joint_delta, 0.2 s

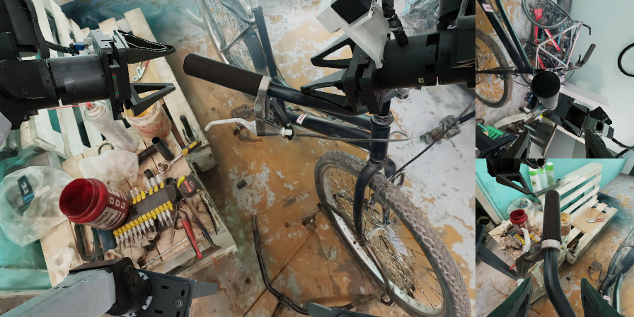R joints 10 91 80 -47 -55 -53, 337 -33 501, 16 86 -49, 98 -18 0, 51. L joints 18 71 60 -40 60 -58, 315 178 510, 56 -73 -39, 43 -14 89, 55. Camera 58 2 827, 38 14 -91, 18 -98 -8

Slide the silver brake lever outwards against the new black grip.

R489498523450482479501 L529500530433508554501
